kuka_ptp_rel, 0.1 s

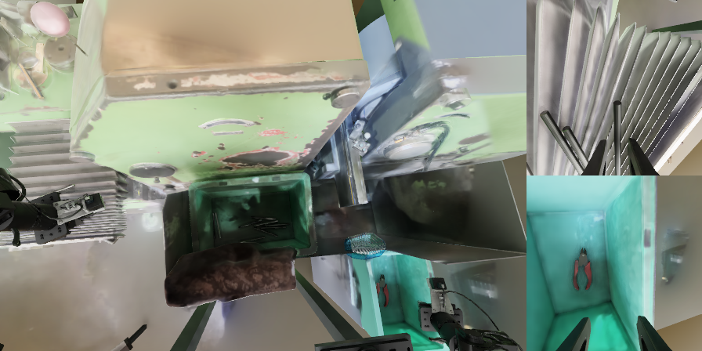R joints -94 146 43 31 -10 -91, 9 -522 75, 15 -30 -94, -7 -95 30, 45. L joints 35 140 97 -47 1 106, 359 458 209, -2 -2 -100, -95 -31 2, 21. Camera 312 10 859, 18 -7 -98, -9 -99 5

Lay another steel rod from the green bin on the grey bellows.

R: GRIP(45.8)
L: PTP_REL {A1 0.02, A2 -0.66, A3 0.19, A4 -0.86, A5 0.01, A6 0.03}
L: GRIP(22.0)
